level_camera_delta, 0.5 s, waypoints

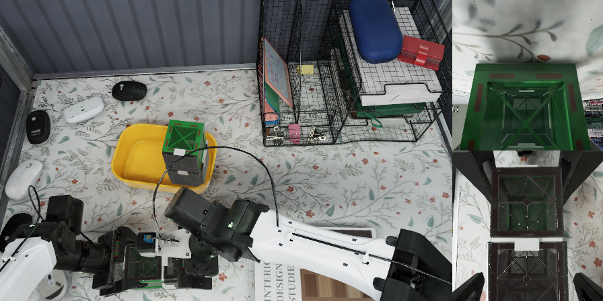R -96 763 185, -48 87 -2, -5 0 100, 89. L -186 802 178, 71 70 3, -5 0 100, 77. Camera 864, -1 87 49, 100 1 0

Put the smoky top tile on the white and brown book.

R499501499500500500475 L496505500501500505459
